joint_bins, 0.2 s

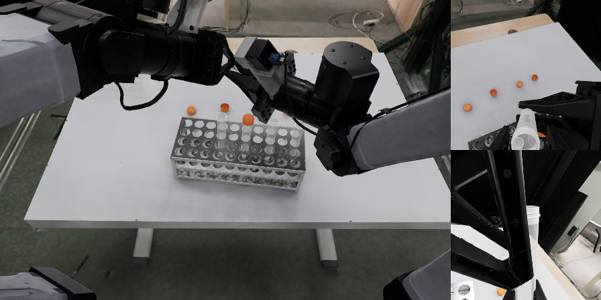R joints 20 93 32 60 -35 -27, 359 4 203, 57 82 -2, 74 -51 44, 14. L joints -27 74 60 -23 11 -8, 338 25 241, 62 -52 -59, -49 -84 22, 36. Camera -56 14 549, 59 0 -81, 0 -100 0

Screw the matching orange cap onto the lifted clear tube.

128 129 128 128 128 128 16 133 126 121 124 130 127 97
